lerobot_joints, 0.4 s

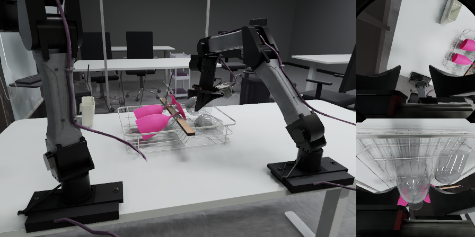R joints 21 135 124 -85 -13 105, 388 -84 99, -17 18 -97, -98 -11 15, 77. L joints 33 85 112 -86 5 10, 243 456 326, 47 19 -86, 36 -93 -1, 87. Camera -539 190 401, 92 -21 -34, -22 -98 0
{"right_j1.pos": 20.9, "right_j2.pos": 134.6, "right_j3.pos": 123.7, "right_j4.pos": -84.7, "right_j5.pos": -13.3, "right_j6.pos": 104.8, "right_grip.pos": 89, "left_j1.pos": 32.7, "left_j2.pos": 85.1, "left_j3.pos": 111.6, "left_j4.pos": -86.1, "left_j5.pos": 5.0, "left_j6.pos": 10.3, "left_grip.pos": 100}

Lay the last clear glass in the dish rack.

{"right_j1.pos": 20.7, "right_j2.pos": 134.6, "right_j3.pos": 122.4, "right_j4.pos": -84.3, "right_j5.pos": -13.4, "right_j6.pos": 104.3, "right_grip.pos": 84, "left_j1.pos": 32.7, "left_j2.pos": 85.1, "left_j3.pos": 111.6, "left_j4.pos": -86.1, "left_j5.pos": 5.0, "left_j6.pos": 10.3, "left_grip.pos": 100}
